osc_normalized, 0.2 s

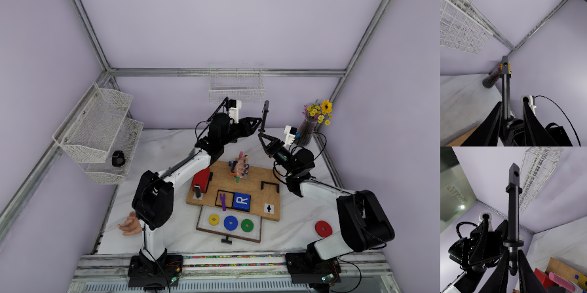R 406 -114 306, 73 65 22, 45 -21 -87, 12. L 441 -89 358, 54 -84 0, -58 -37 73, 33. Camera -119 71 883, 63 -2 -77, -2 -100 1

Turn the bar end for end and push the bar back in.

[0.002, 0.000, 0.000, -0.004, -0.003, -0.006, 1.00, 0.000, 0.000, 0.000, 0.000, 0.000, 0.000, 0.32]
